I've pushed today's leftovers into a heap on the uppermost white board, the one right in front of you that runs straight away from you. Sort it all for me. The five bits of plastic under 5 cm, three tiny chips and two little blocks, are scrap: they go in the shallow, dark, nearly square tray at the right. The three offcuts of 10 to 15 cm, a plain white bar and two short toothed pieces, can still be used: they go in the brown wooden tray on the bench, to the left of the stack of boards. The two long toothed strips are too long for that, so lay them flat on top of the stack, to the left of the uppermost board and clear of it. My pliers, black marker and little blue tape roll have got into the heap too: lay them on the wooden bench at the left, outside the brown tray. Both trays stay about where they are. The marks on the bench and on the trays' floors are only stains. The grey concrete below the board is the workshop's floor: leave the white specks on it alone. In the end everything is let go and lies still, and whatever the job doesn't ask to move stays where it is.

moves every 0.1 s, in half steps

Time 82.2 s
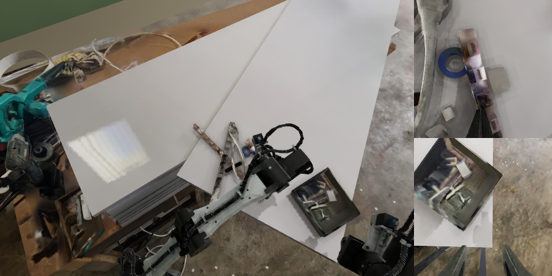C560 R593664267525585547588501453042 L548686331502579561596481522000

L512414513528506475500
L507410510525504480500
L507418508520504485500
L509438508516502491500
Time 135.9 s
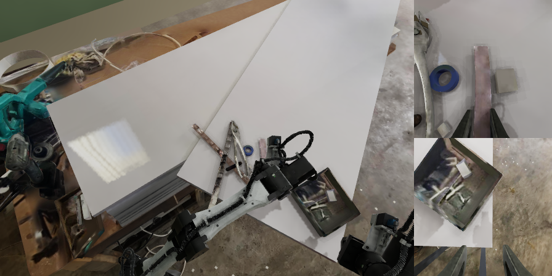C560 R593664267525585547588501453042 L550684333501570572600505493020

L498424488508504500500
L495428491512504498500
L495448491510502499500
L500454494510502499500
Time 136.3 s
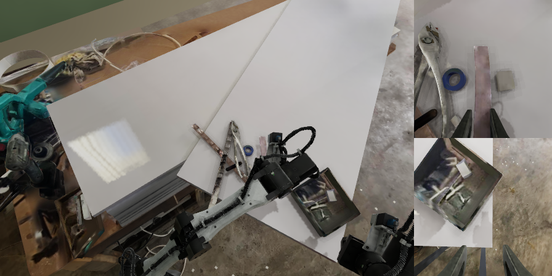C560 R593664267525585547588501453042 L549679332501570571599507492020

L504440505515498489500
L507434517519496481500
L507446517518496484500
L509448514517496486500
L512448511517498486500
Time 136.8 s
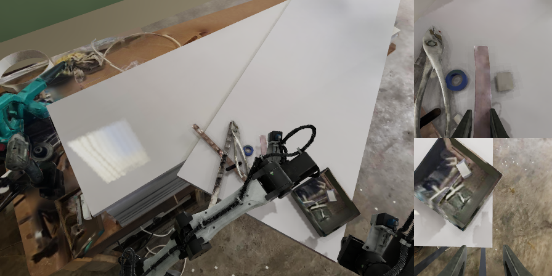C560 R593664267525585547588501453042 L549677332502569572600505492020

L512448511517498486500
L507456510515496489500
L507456510515496489500
L507456510515496489500
L507456510515496489500
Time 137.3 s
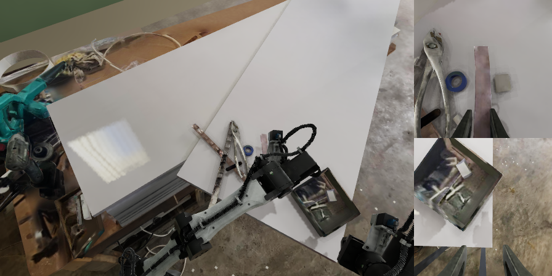C560 R593664267525585547588501453042 L549676332503569572600504492020

L507458510515496489500
L507458510515496489500
L507460510515496489500
L507458510515496489500
L507460510515496489500
L507460510515496489500
L507460510515496489500
L506460511515496489500
L507460510515496489500
L506460511513496489500
L506460511513496489500
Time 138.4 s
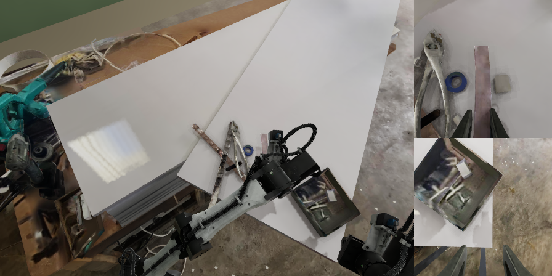C560 R593664267525585547588501453042 L549675332503568573600503492020

L500500500500500500500
L500500500
hold
L502496499
